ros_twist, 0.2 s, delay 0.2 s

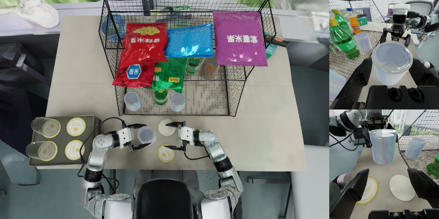R 232 -11 78, 10 96 -27, 99 -11 -1, 81. L 232 73 114, 20 -93 -32, -98 -22 2, 67. Camera 136 -3 843, 26 0 -96, -3 -100 -1

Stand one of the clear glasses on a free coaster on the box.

right_twist: {linear: {x: 0.047, y: -0.061, z: -0.009}, angular: {x: -0.06, y: 0.04, z: -0.20}}
right_gripper: {position: 0.082}
left_twist: {linear: {x: 0.018, y: 0.110, z: 0.059}, angular: {x: 0.02, y: -0.02, z: 0.45}}
left_gripper: {position: 0.056}
